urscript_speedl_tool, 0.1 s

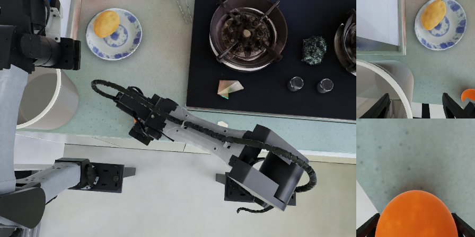R -90 786 137, -24 96 15, 52 0 85, 93. L -277 594 263, -9 93 35, 99 12 -5, 73. Camera 816, 0 98 18, 100 0 0

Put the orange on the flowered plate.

speedl(in_tool([0.000, 0.000, 0.000, 0.00, 0.00, 0.00]), a=5) # right
rq_move(0) # right
speedl(in_tool([-0.067, -0.016, -0.027, 0.10, 0.04, -0.13]), a=5) # left
rq_move(56) # left
